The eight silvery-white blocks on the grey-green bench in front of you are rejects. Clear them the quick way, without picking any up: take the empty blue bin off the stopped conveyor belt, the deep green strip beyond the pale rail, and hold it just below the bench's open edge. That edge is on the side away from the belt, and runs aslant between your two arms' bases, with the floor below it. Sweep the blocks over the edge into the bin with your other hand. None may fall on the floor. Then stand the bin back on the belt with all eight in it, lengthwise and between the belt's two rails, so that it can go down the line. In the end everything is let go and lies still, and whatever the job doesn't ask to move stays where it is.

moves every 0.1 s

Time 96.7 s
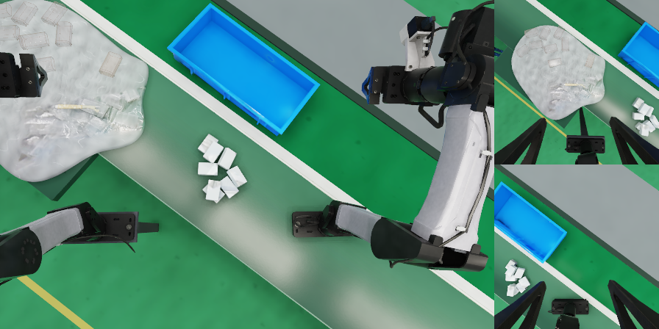C577 R586639323499591542600500503092 L408637318499589546600500504092

R490505502500496500472
R479510505499493500472
R458519510499485499485
R443524515499480499500
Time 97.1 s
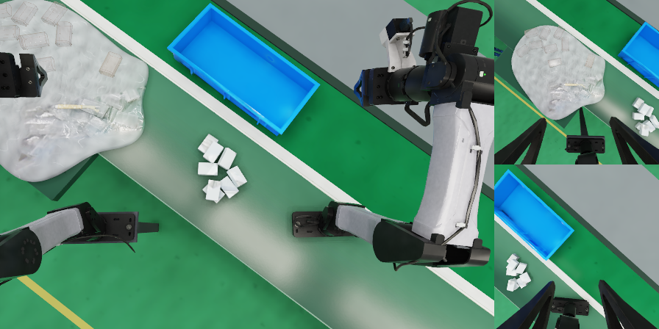C577 R577644324494592539599500516065 L408637318499589546600500504092

R434529518500478499500
R433530521500478499500
R432532524500478499500
R432532526501478499500
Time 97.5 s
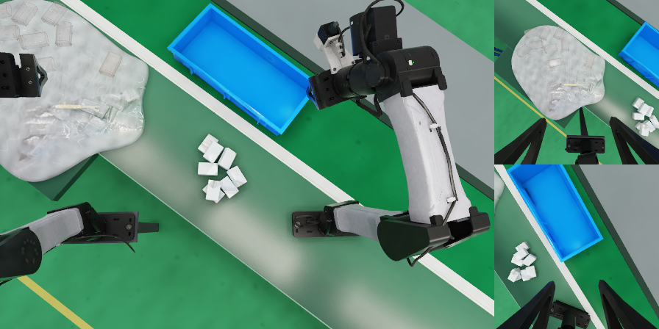C577 R553654328484593532590501544065 L408637318499589546600500504092

R430532525501478499500
R430532525501477499500
R429533524501476499500
R428530525502474500500
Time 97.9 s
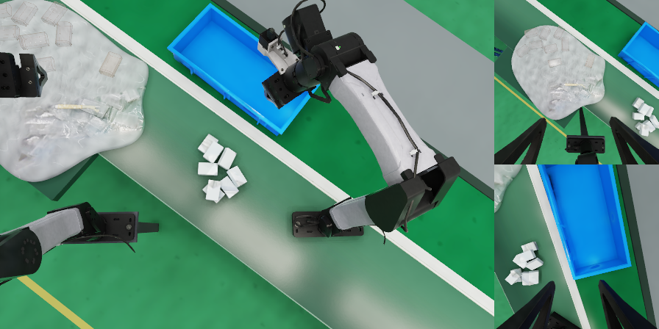C577 R534666333480595523578502562065 L408637318499589546600500504092

R431530527504476502500
R435534526504478503500
R451536521503485503500
R462534518503490504500
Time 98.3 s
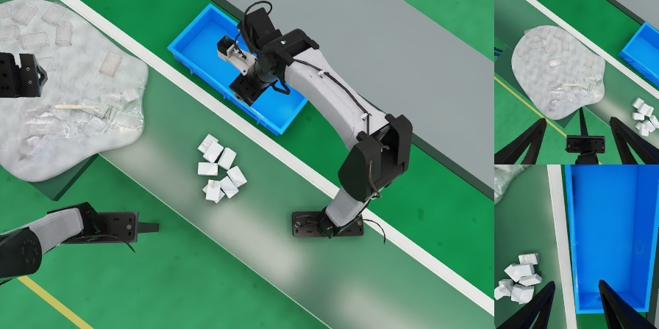C577 R515682340478596517563500578065 L408637318499589546600500504092

R474522514503495504500
R481516510503496504500
R487511504501497503500
R491509500500497502500
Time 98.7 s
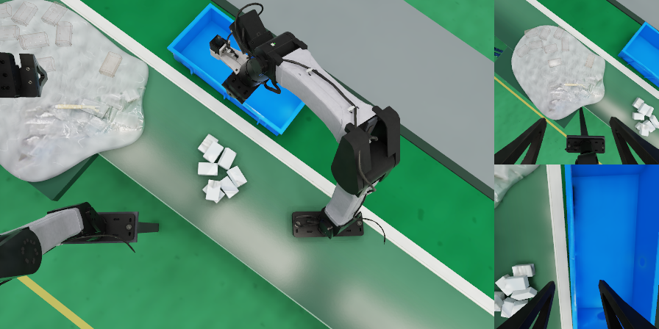C577 R511685344475595521562499579065 L408637318499589546600500504092

R492508498499497502500
R493508497498497501500
R494508496498497501500
R494507496498497501500
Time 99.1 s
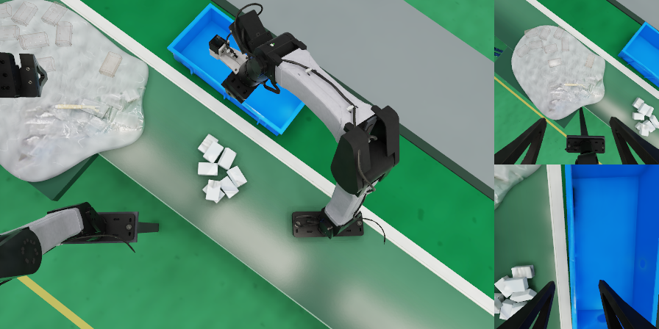C577 R510686344474594521561499579065 L408637318499589546600500504092

R495506496498498501500
R496504497
R498503498
hold
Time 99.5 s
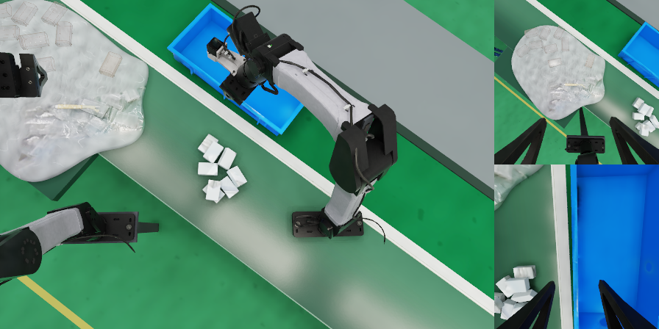C577 R509687343473594519560501580065 L408637318499589546600500504092

hold
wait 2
R498509502
R495519504
R491536508
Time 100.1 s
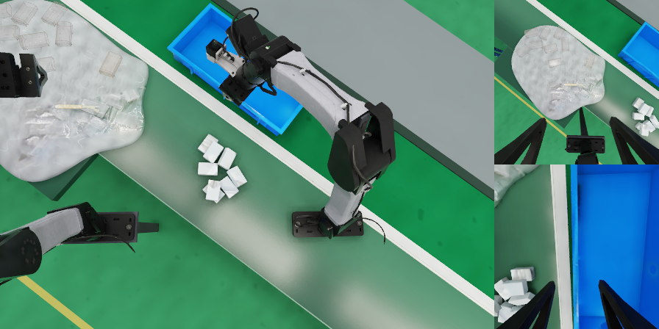C577 R508691343474595518560501580065 L408637318499589546600500504092

R487547511
R486545513
R486537515
R488521514504501502500
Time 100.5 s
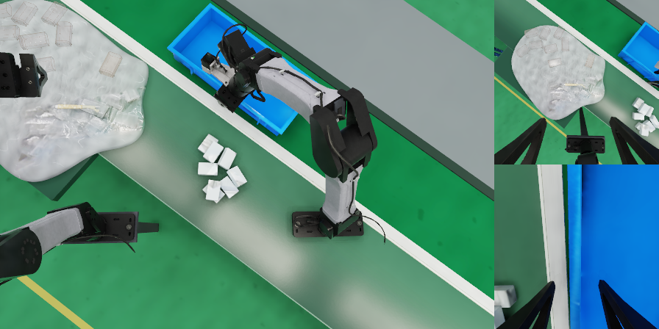C577 R505707345475596516559502581065 L408637318499589546600500504092

R490511513504501502500
R494504509503501502500
R497501506
R499499504
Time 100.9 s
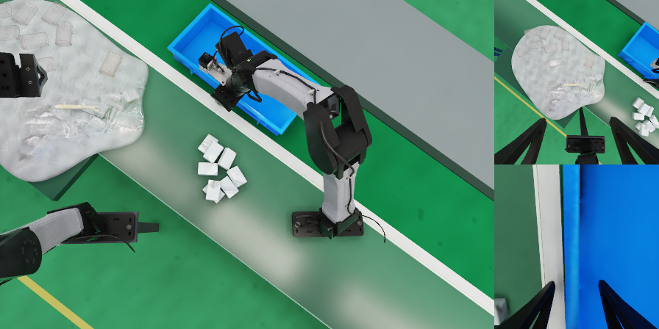C577 R503709347473595518558501581065 L408637318499589546600500504092

R500499503
R500499502
hold
R501499501500501500460
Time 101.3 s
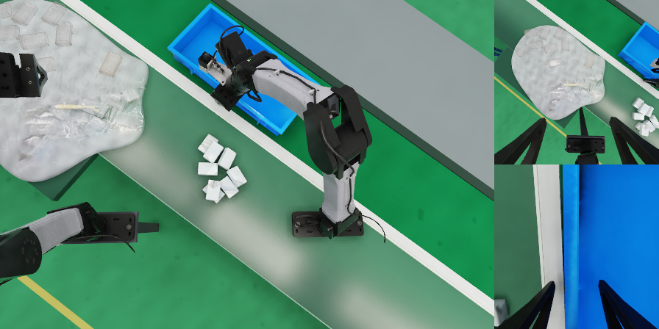C577 R503709347473594518558501581056 L408637318499589546600500504092

R501499501500501500460
R501500501500501500460
R501500501500501500475
R501499501500501500487
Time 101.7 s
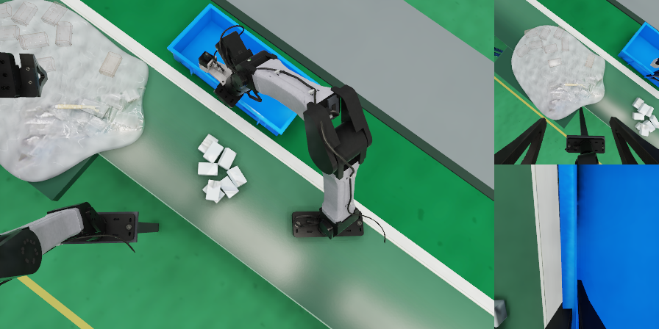C577 R503709348473594519559500581004 L408637318499589546600500504092

R500499500
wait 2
R499490499
R498481498
R497462496
R495444494
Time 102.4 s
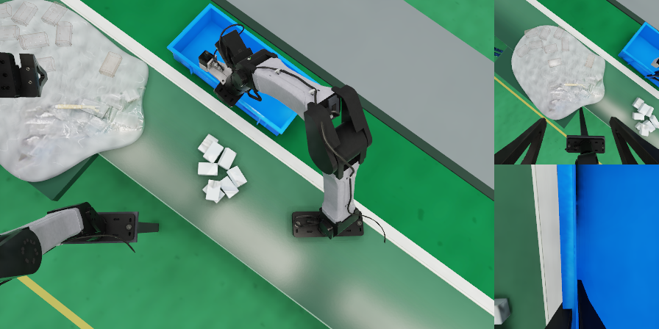C577 R503707347474595517560502580004 L408637318499589546600500504092

R494436494
R494433494503499501498
R495438498505499502498
R496440503508500503498
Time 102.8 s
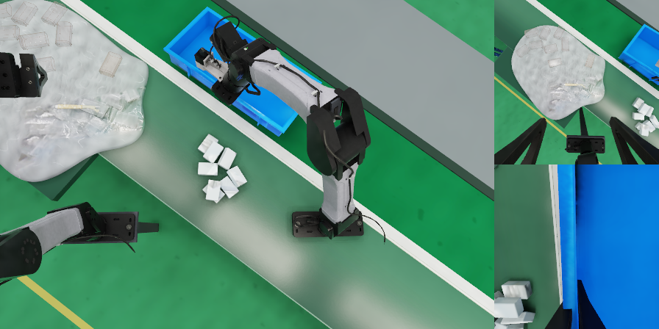C577 R502701344476597510559506581004 L408637318499589546600500504092

R497446506509500503498
R498450508510500503498
R497453509511500504498
R496455510511500504498
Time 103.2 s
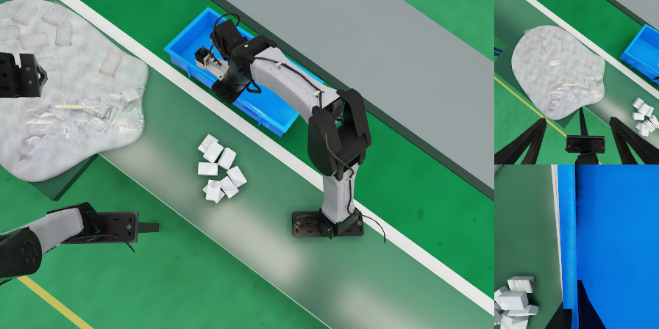C577 R503699343477597509559507580004 L408637318499589546600500504092

R495455510511500504498
R495455510512500504498
R495457510511500505498
R497466510510500504498
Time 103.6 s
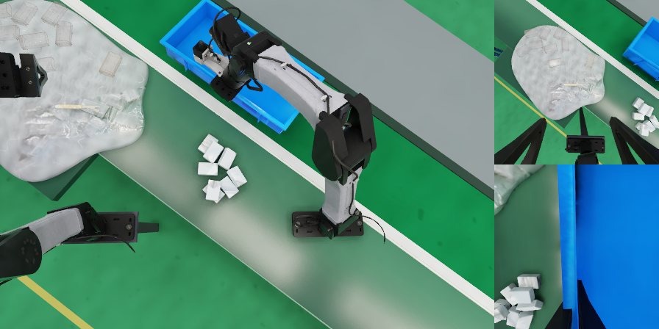C577 R501691344473595514559504581004 L408637318499589546600500504092

R500480508507501502498
R502496505503501499498
R502505503
R501507502
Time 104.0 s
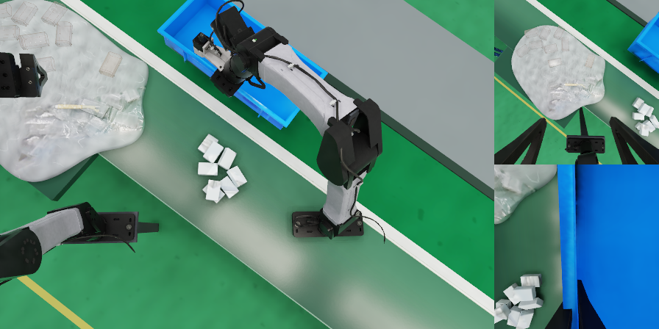C577 R501686345473594519559501581004 L408637318499589546600500504092

R500507501
R500506501
R500506501
R500506501
R500506501
R500506501
R500506501
R500505501
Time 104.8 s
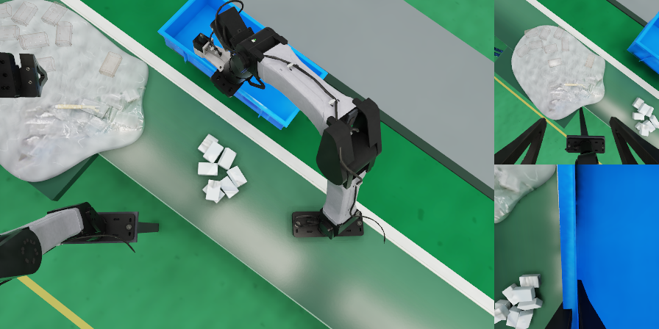C577 R501686345473594519559501581004 L408637318499589546600500504092

R500503501
hold
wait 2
R497499489
R495499477
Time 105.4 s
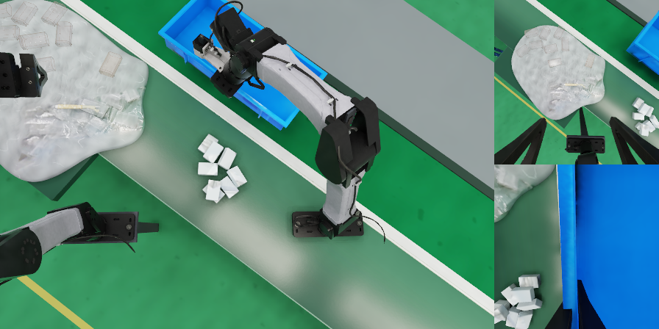C577 R501688345474595518559501581004 L408637318499589546600500504092

R492499452
R489495429
R485485417503500503498
R483478420505501505498
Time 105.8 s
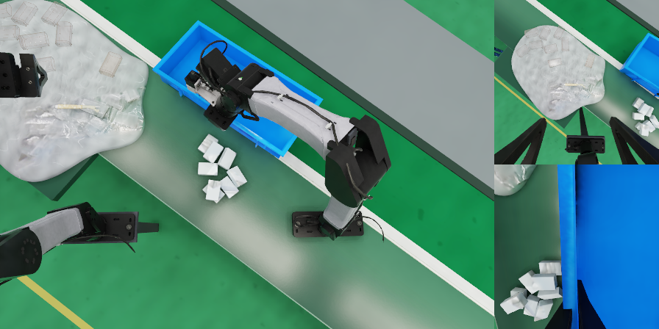C577 R498691321477596513556502583004 L408637318499589546600500504092

R484480425506503506498
R488487427505505505498
R492493426503506503498
R493495425502507502498
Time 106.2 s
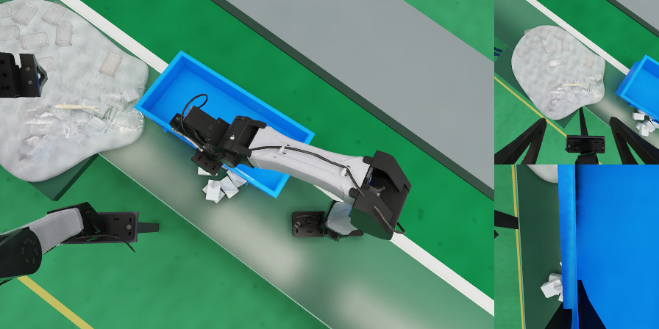C577 R491688294473595514553502585004 L408637318499589546600500504092

R494495425502507501498
R495495426503508501498
R499496426503508501498
R502498428503509500498
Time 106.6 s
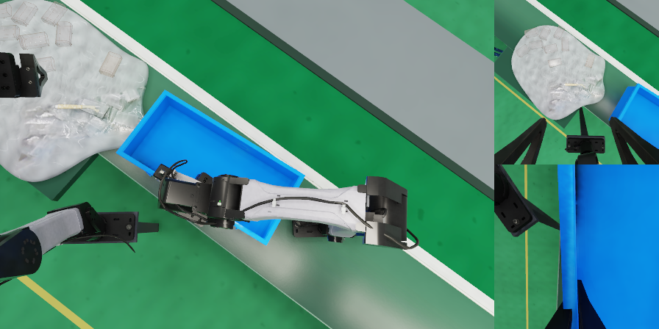C577 R484688269471595514551503586004 L408637318499589546600500504092

R507498430503509499498 L511506501502506499460
R509498431503509498498 L522512502505512498460
R512499432503509496498 L543521505510524495460
R515503433504509495498 L558521509517533493460
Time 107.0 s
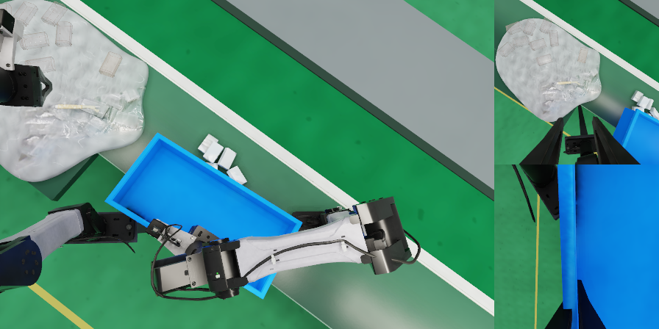C577 R481685241467593512551507586004 L413644317504590542600498496043

R518506434505509493498 L567520513522539491460
R520507436506509493498 L571518517524541490476
R515507439507509493498 L572517520526542489495
R511506441508508493498 L573515521526543488500
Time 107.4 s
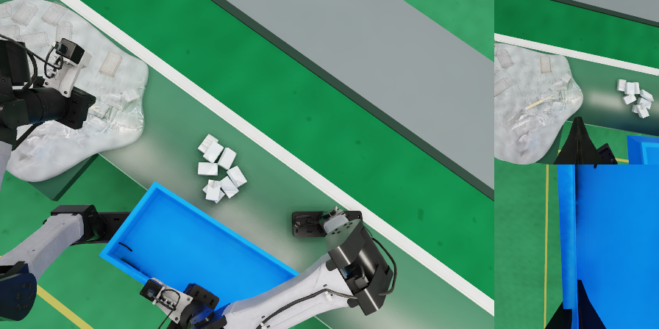C577 R480686208466594509552510585004 L436660317533583545588490453000

R506511447509508493498 L573514520527543488500
R505516452510507493498 L574511519528543487500
R511539476511506492498 L576512518528544486500
R516558497512505491498 L576514518526544486500
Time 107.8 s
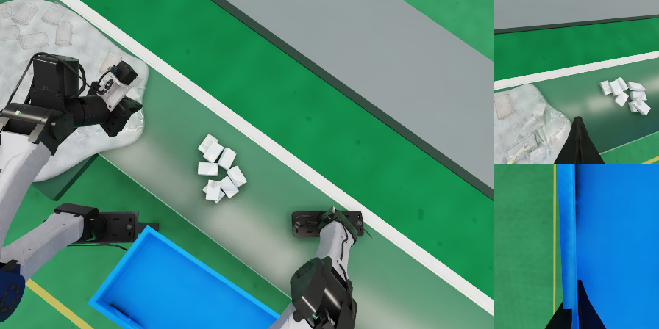C577 R476691185466594508554512583004 L457672319559571537560492420000

R520573517512505491498 L576515517526544485500
R515580521511504493498 L575514514526544484500
R512582519509503495498 L575513512527544483500
R508580516507502497498 L575513510526545483500
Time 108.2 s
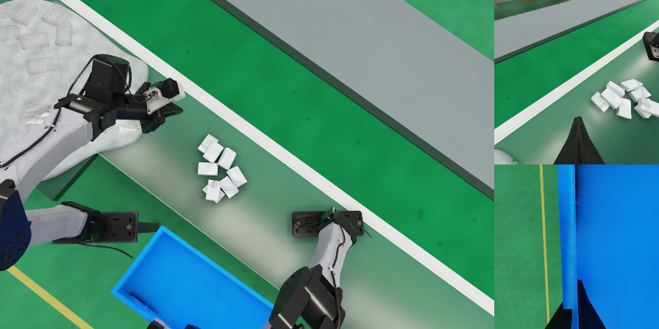C577 R478714186472595513556506583004 L478685322578561517522499402000

R507570515506501498498 L575513508526545483500
R507561515506501498498 L575509510527545482500
R508544516507501498498 L569508509526541481500
R510533517507501498498 L561514503522537482500
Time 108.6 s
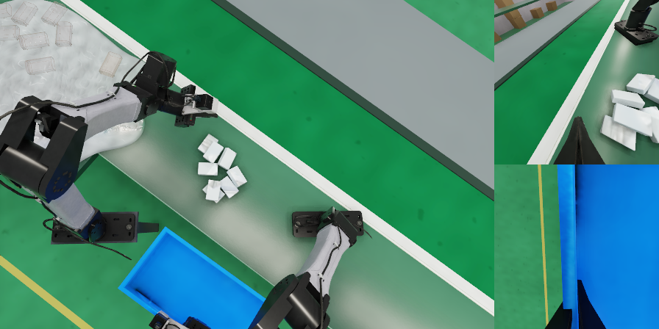C577 R477730184470595512556508582004 L500697325586551492481516403000

R509521529508501497498 L546524495516526486500
R508515541509501496498 L534530490510516489500
R505513555510501494498 L523524490507509491500
R501509564510500494498 L517517493505506492500
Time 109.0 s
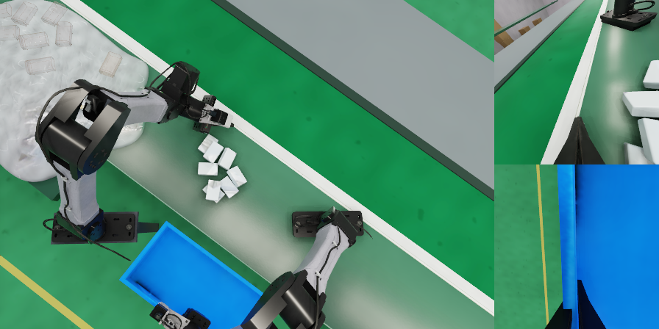C577 R476734189469594512558509581004 L510707323586548483468525409000

R499503564509499495498 L510513495503504493500
R499496557507498496498 L506511497501503494500
R501490542506497497498 L504512496499502495500
R502485529504496498498 L503512495498502496500
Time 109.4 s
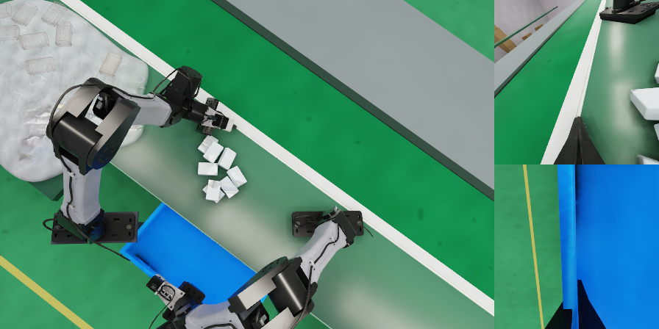C577 R472738206472595517560504580004 L512711323588544484468532411000

R506485518504495498498 L501511494497502498500
R511488514504496497498 L500511493496502500500
R513490513504497496498 L499512493495501501500
R515491514505498496498 L499512493495501501500
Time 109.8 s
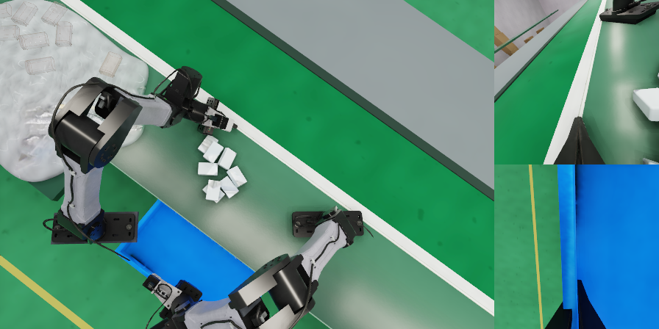C577 R470737206470594515558505581004 L513711323589543484468533411000

R515491514505498495498 L499512493495501501500
R515491514505498495498 L499512493495501501500
R513491512504499496498 L498512493495501501500
R511494511504500496498 L498512493495501502500
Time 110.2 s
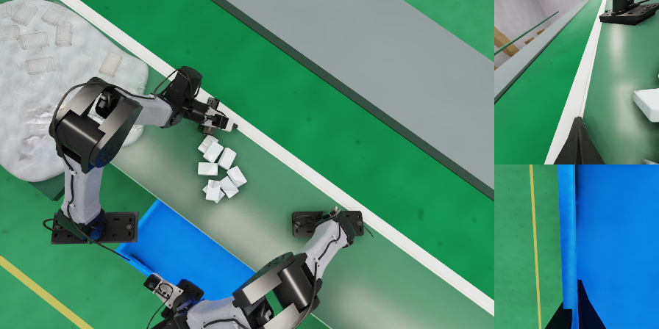C577 R471734208470594516557505582004 L513711323589542483468534412000

R510499510504500496498 L498512493495501502500
R508503508503500496498 L497512493495500502500
R506504506503500498498 L497512493495501502500
R503503503 L497512493495500502500
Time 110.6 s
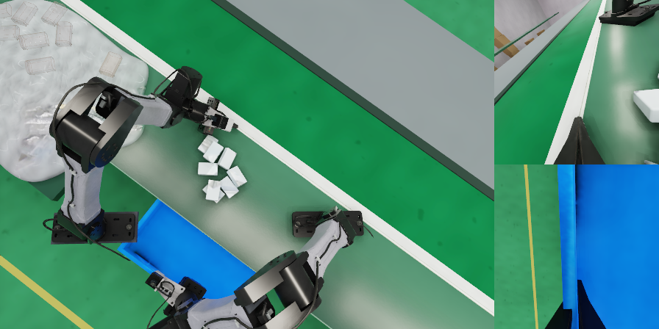C577 R474734210473595518557501582004 L513710323590541483468534412000

R501502502 L497513493495500503500
L497513493495500503500
L497513493495500503500
L497513493495500503500
